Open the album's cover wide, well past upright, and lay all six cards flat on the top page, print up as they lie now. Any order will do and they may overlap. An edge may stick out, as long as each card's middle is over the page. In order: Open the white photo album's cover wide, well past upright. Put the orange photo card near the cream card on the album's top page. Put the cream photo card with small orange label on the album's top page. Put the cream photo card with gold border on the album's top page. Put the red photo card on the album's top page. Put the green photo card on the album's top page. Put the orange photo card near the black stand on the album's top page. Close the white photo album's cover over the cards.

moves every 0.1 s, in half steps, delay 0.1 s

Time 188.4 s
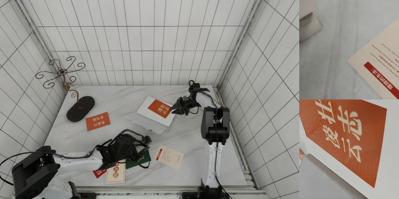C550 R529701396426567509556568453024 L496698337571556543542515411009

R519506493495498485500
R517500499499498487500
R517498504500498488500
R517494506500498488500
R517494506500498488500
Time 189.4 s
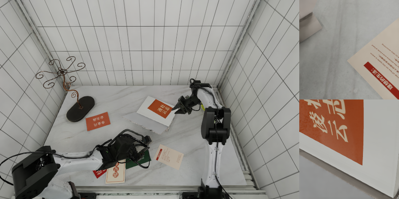C550 R533697393432574503562559448024 L496698337571556543542515411009

R508512513504498493500
R508512513503498495500
R507512514505498496500
R507514514505498496500
R507516512505500496500
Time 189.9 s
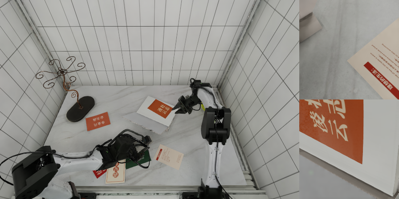C550 R533697393433574503562558448024 L496698337571556543542515411009

R507516512505500496500
R507516512505500496500
R507516512505500496500
R507516512505500496500
R507514512
R505512510
R503510507
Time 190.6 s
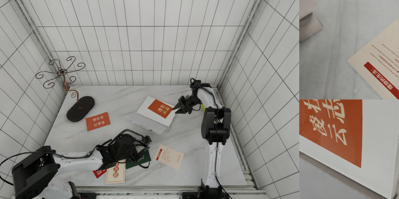C550 R533697394434575504563559449024 L496698337571556543542515411009

R502510504
R502510504
R502510501
R502510501
R502510501
R502510501
R502508501
R502508501
R500508500
R499506502
R499506502
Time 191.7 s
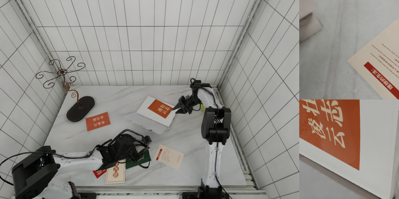C550 R534698394434575504563558449024 L496698337571556543542515411009

R499506502
R500504474500498493500 L505498508
R503502447500498486500 L510498518500498500500
R505492422501498479500 L510500518
R508462422511498476500 L505502510
R505446429517498473500 L502504504
R500456452516498479500
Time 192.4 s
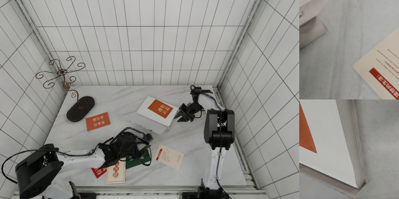C550 R536702380441581500568549446024 L497698339570556544543515411009

R499470450511500479506
R503482440507502478506
R505482422505502474500
R502474442507502478500
R506470444510502478500
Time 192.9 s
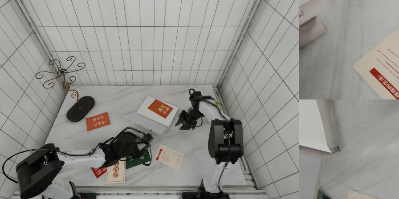C550 R536699365453588500576541449029 L497698339570556544543515411009

R507476435508502477500
R507482419505502474500
R507480438506502480500
R507480438507504478500
R510484430504504476500
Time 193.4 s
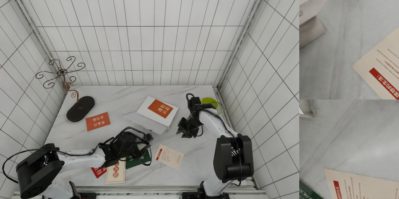C550 R537697352464593503581533452029 L497698339570556543543515411009

R508484414503504473500
R509480434503504478500
R512484438501506479500
R513490444500506481500
R512492441499506483500
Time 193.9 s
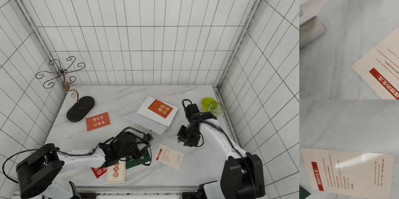C550 R537695339476597504585523453029 L497698339570556543543515411009

R511488450501506484500
R510488459502506487500
R509492465500506488500
R509494472499506490500
R509492475501504491500
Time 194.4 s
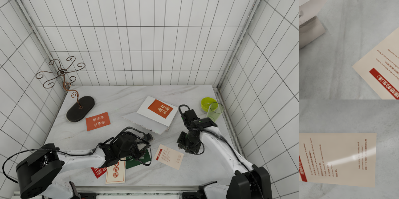C550 R538694331483598504586517453029 L497698339570556544543515411009

R508492477501504491500
R507492474501504491500
R507490474501504491500
R507492478503504492500
R508492484502504494500
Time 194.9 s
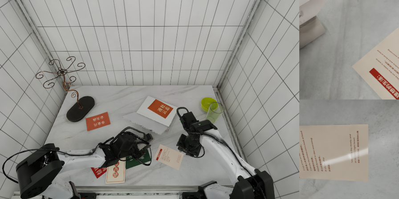C550 R538694328486599504587514453029 L497698339570556544543515411009

R507494490502504494500
R505494492501504496500
R504494493
R504494493
R504494493
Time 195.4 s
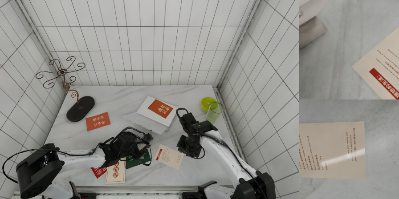C550 R539694327487599504587513452029 L497698339570556544543515411009

R504494493
R504494493
R504494493
R504494493
R503494495
R504494498
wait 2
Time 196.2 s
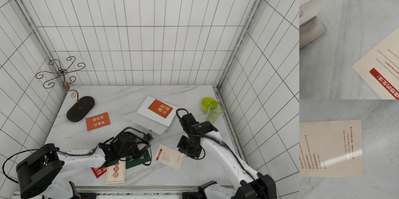C550 R539693326488599504587512451029 L497698339570556544543515411009

hold
hold
R499520502 L509518504
R499544502 L522538507
R499572502 L532558509
R495582508 L537566510
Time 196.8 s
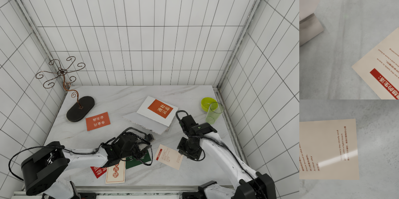C550 R540697324490599502587510451029 L499702340570557543543515411009

R491574518508498503500 L537548510
R489570524509498504500 L533534507504498493500
R488568526509498504500 L529526507505498492500
R490558522509498504500 L520520506504496493500
R490546520508498503500 L512522500502496494500
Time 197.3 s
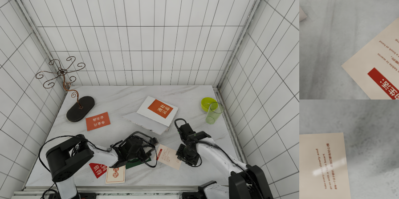C550 R540712323490599501587509451029 L504715342569558542542515410009

R490532520508498503500 L507516497
R492526516506498502500 L502518494499498497500
R495524511 L492532487495498504500
R499522504 L481546481491498511500
R499518502500498500500 L472558477489498517500
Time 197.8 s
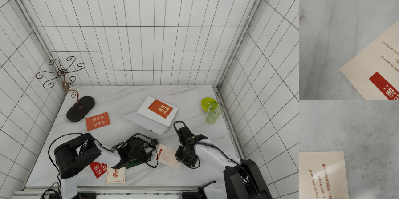C550 R540718324489599503587511451029 L505717343571556543542516411009

R499514502 L462574470485498523500
R499512502 L458580465481498526500
R499512502 L456586462479498529500
R499512502 L462586456479500529500
R499512502 L468586450479502529500
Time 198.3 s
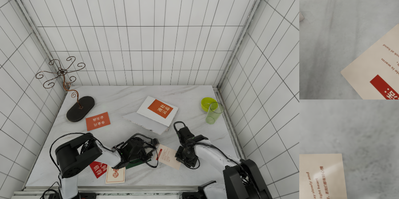C550 R540718324489599503587511451029 L506717343571555544543516411009

R499512502 L478584443478504526500
R499512502 L484584437475506527500
R499512502 L489582433475508527500
R499512502 L490582431475510527500
R499512502 L486582434475508527500
